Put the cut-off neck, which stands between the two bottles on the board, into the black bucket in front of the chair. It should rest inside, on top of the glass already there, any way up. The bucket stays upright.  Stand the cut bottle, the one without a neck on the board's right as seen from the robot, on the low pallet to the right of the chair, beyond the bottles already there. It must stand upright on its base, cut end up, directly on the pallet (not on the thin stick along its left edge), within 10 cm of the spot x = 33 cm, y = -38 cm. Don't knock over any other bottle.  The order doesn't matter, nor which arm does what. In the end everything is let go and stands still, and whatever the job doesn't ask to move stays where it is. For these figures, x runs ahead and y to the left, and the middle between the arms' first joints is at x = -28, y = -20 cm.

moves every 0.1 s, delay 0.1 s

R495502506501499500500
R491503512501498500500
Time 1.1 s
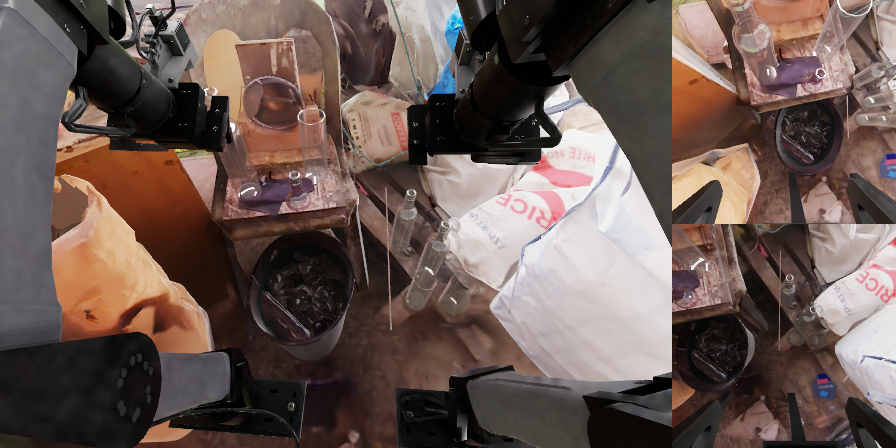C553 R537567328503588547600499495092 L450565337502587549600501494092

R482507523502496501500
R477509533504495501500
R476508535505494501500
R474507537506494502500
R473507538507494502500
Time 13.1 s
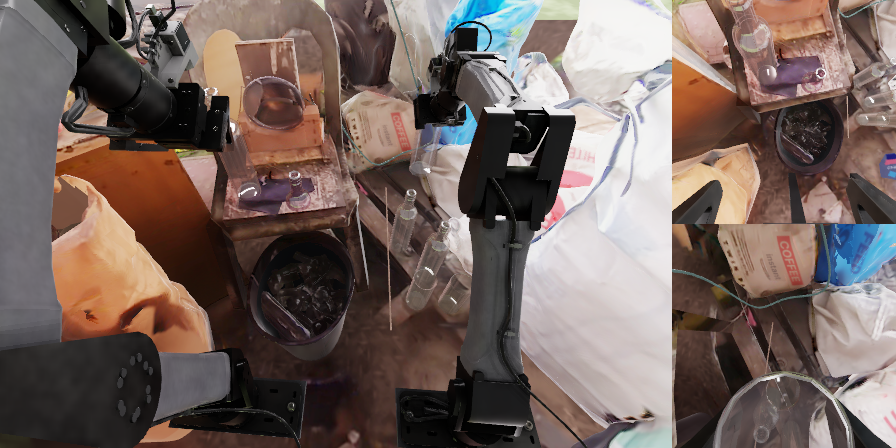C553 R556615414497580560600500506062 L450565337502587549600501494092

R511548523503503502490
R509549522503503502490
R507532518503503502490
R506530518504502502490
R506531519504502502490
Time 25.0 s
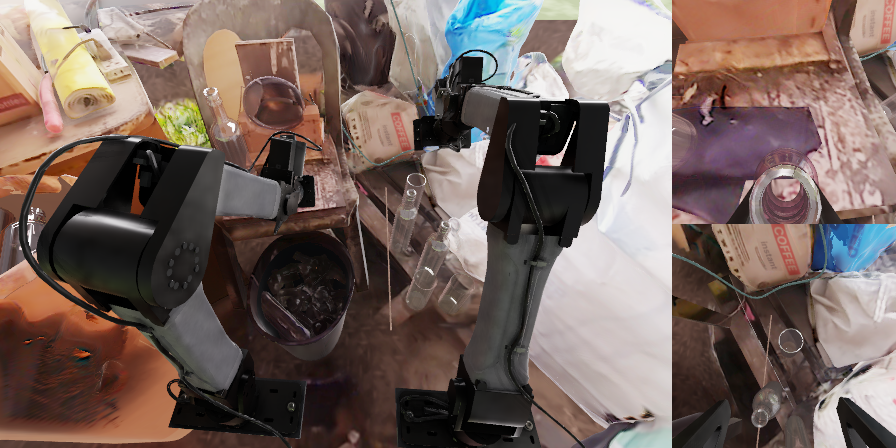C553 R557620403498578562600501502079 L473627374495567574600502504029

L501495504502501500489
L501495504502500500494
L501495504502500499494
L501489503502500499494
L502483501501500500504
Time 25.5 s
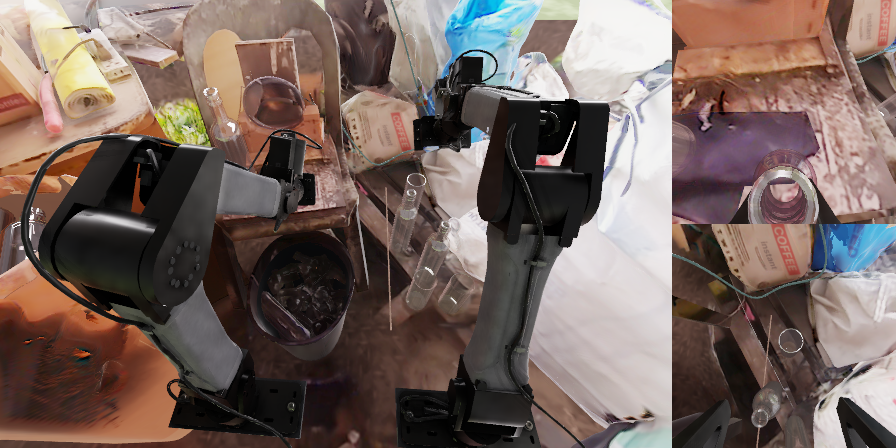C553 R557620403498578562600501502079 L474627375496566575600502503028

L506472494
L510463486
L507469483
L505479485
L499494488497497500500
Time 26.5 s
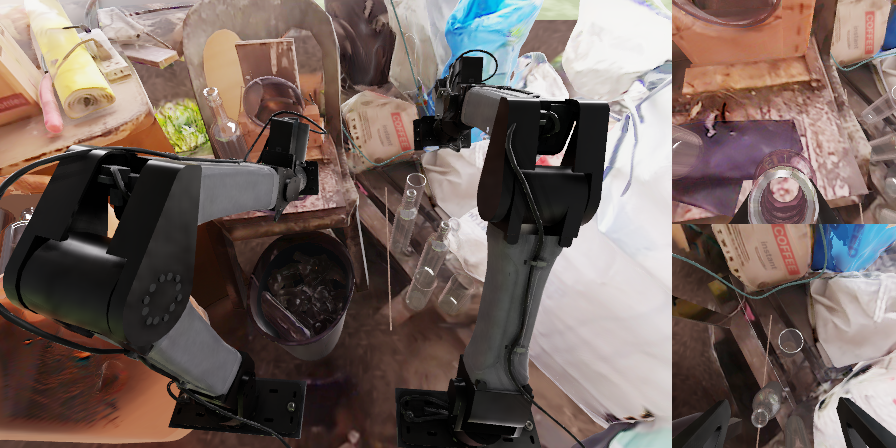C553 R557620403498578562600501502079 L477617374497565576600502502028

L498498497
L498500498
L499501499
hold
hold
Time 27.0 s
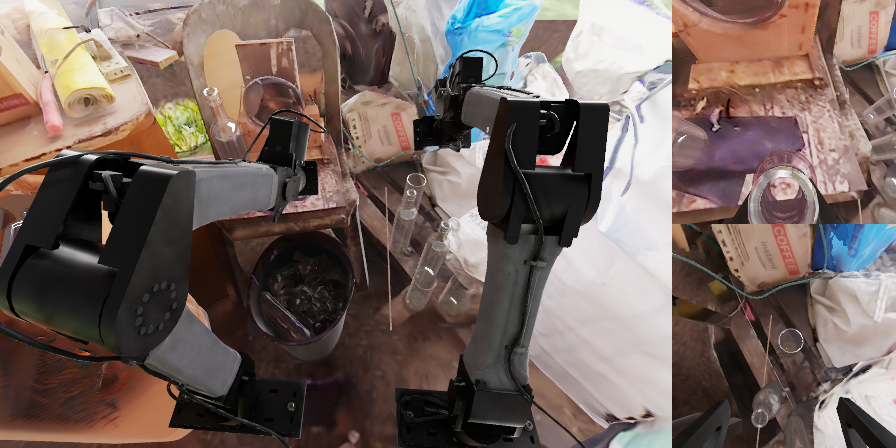C553 R557620403498578562600501502079 L476616373496566575600502504028

hold
L500500494
L500500489500501500500
L498502474499502501500
L497506461497502501500
L497509465497502501500
L497513464496502501500
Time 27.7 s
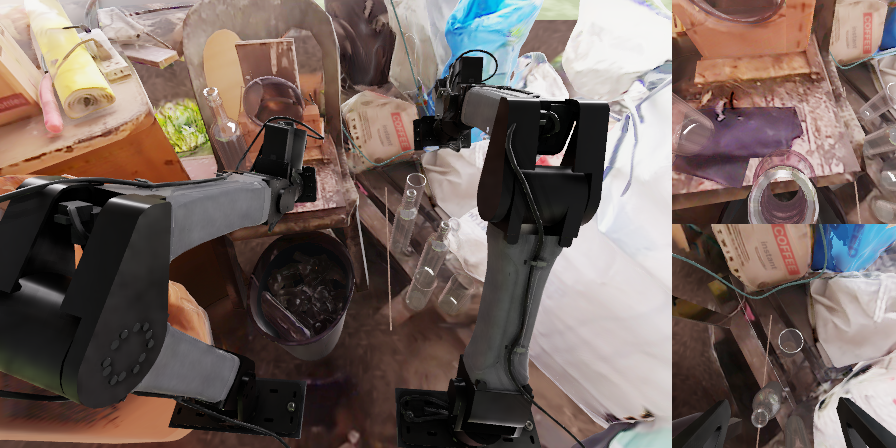C553 R557620403498578562600501502079 L476614365498564576600501502028

L497519463496502501500
L497522460495502501500
L498528463496501501500
L498533467497500501500
L498536472
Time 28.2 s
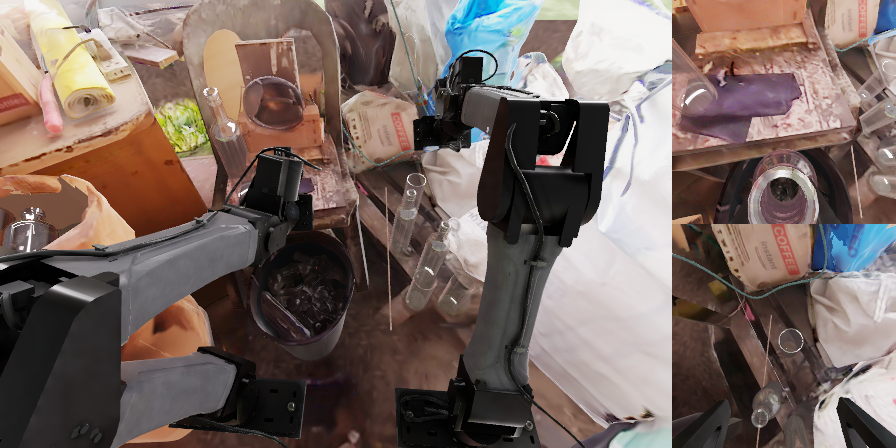C553 R557620403498578562600501502079 L475619351499567575600502499028

L499537480
L500534489503499499500
L501534493504499498500
L502539496504499498500
L502541499504499498500
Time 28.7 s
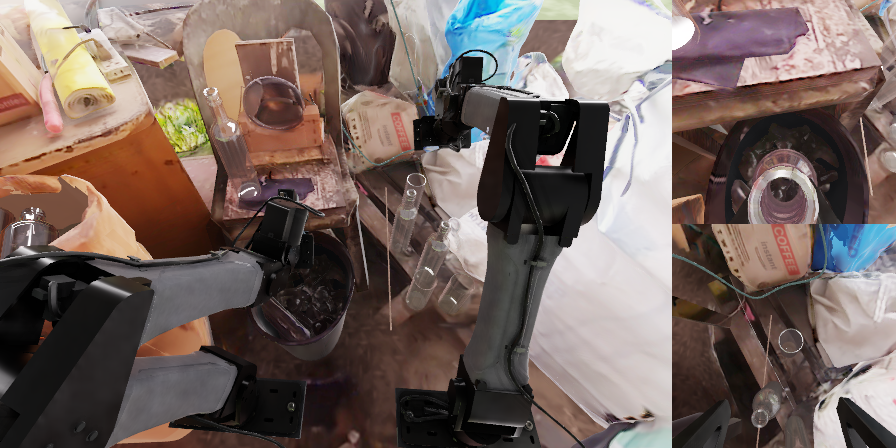C553 R557620403498578562600501502079 L474635340498571571600504499028

L503539502506500498500
L503536506507500497500
L504533509509500497500
L505531511510499496500
L505516511510499496500
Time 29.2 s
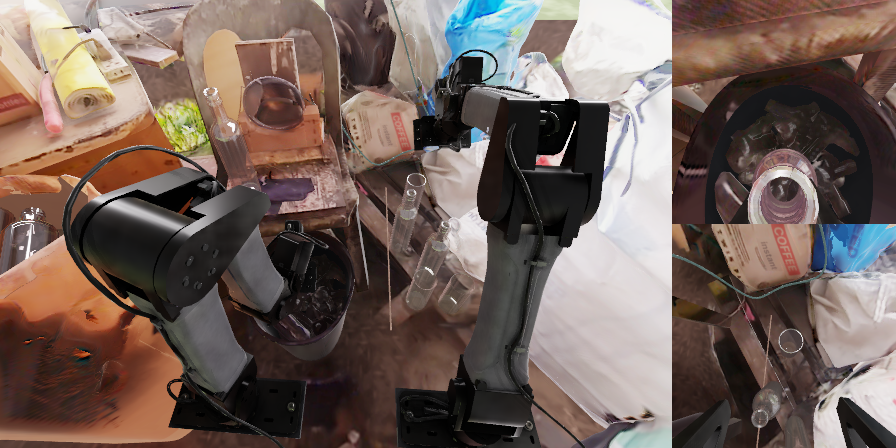C553 R557620403498578562600501502079 L473656337497574568600506499028

L504511511510500496500
L504508512510500496500
L502517506506500498500
L500517505505499498500
L501507507506499498500
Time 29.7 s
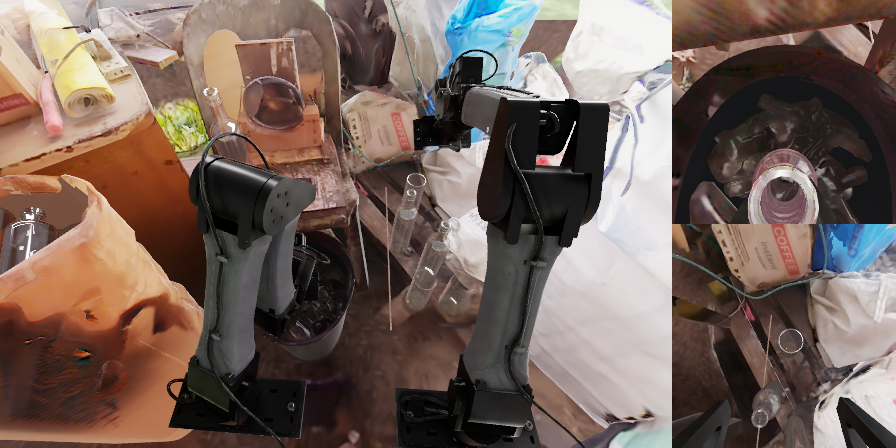C553 R557620403498578562600501502079 L474665338498571570600504499028

L501505507506499498500
L500506504504499499500
L499510501
L498511499
L498511498
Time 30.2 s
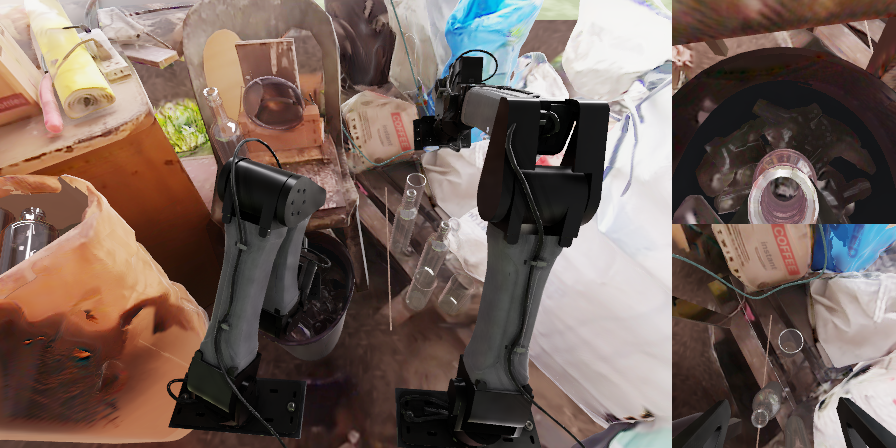C553 R557620403498578562600501502079 L475668341499568573600502500028

L498511498
L498511497
L497508497
L497505497
L497504497
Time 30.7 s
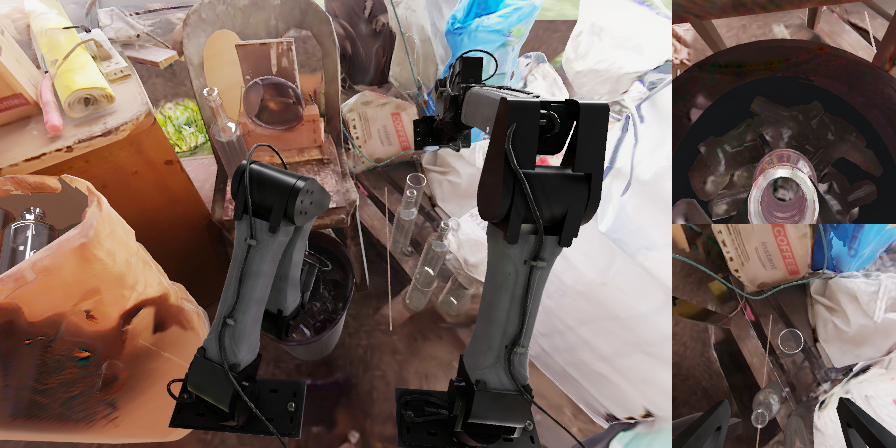C553 R557620403498578562600501502079 L475671341499568573600502500028

L497504496
L497505495
L497505495
L497504495
L498502497
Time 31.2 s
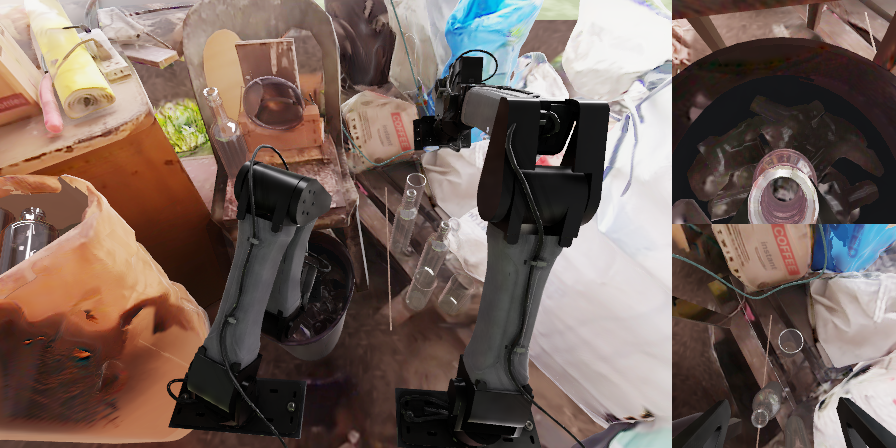C553 R557620403498578562600501502079 L475672341499567574600502500028

hold
hold
hold
hold
L499500499500500500537
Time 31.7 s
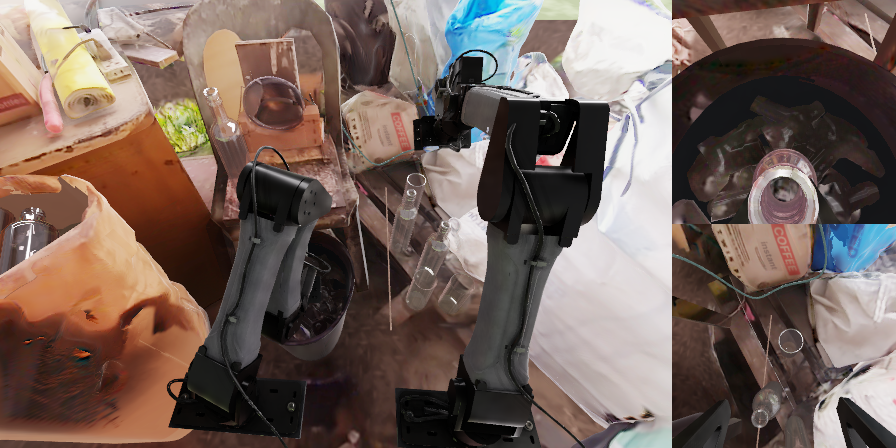C553 R557620403498578562600501502079 L475672341499567574600502500028

L499499499500500500537
L499495498499501500522
L499492495
L498479494
L499468492
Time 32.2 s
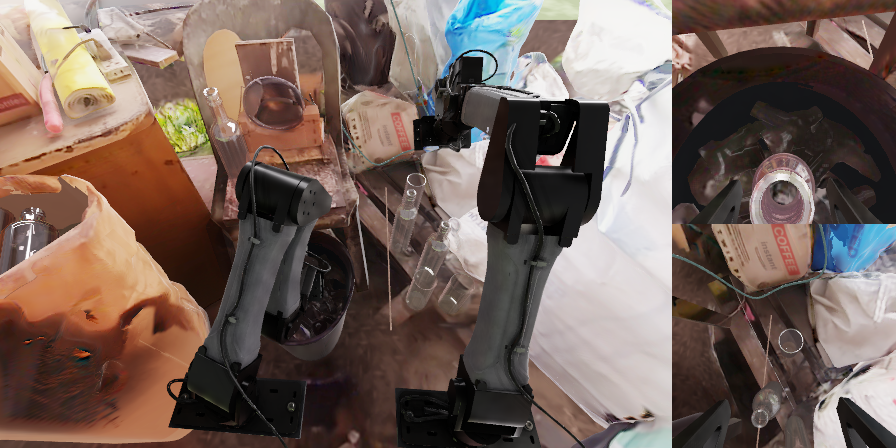C553 R557620403498578562600501502079 L475669342499565576600501500063

L498460490496501501505
L497462484493501503505
L495464478490501504513
L493467473487502505511
L491472470484502506516
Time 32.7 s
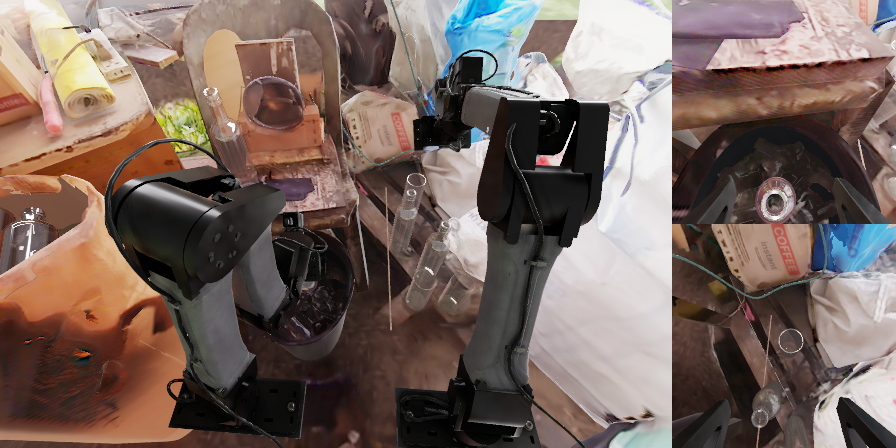C553 R557620403498578562600501502079 L477643344502556583600496500075

L490479467482502508511
L492494470481502508509
L494502473482502508500
L494513477483502507500
L495513482487502505500
